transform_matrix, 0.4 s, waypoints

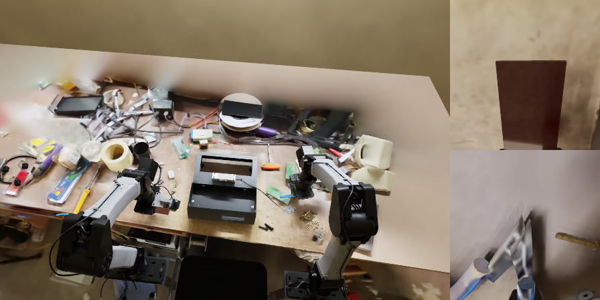R 324 -255 20, -6 6 -100, -96 -28 4, 9. L 208 297 47, 1 0 -100, -100 8 -1, 31. Camera -97 11 971, 54 3 -84, 9 -100 2
right matrix: 0.274 -0.960 -0.062 0.324 -0.958 -0.278 0.064 -0.255 -0.078 0.042 -0.996 0.020; gripper: 0.009
left matrix: -0.079 -0.997 0.009 0.208 -0.997 0.079 0.002 0.297 -0.003 -0.009 -1.000 0.047; gripper: 0.031

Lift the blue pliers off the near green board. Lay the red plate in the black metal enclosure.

right matrix: 0.347 -0.937 -0.036 0.331 -0.935 -0.349 0.057 -0.241 -0.066 0.014 -0.998 0.120; gripper: 0.000
left matrix: -0.080 -0.997 0.003 0.218 -0.997 0.080 0.009 0.229 -0.009 -0.002 -1.000 0.137; gripper: 0.020
